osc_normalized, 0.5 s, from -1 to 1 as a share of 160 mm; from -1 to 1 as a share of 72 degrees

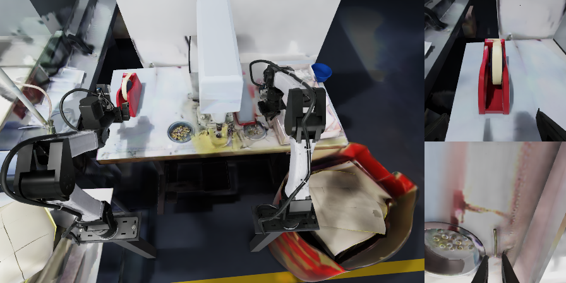R 422 -314 35, -1 -6 -100, 20 -98 5, 13. L 444 313 139, 91 -5 -41, -6 -100 0, 91. Camera -193 -36 878, 52 -3 -85, -5 -100 0

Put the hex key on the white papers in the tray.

[-0.001, -0.007, -0.092, 0.000, 0.000, 0.000, 0.75, 0.000, 0.000, 0.000, 0.000, 0.000, 0.000, -1.00]
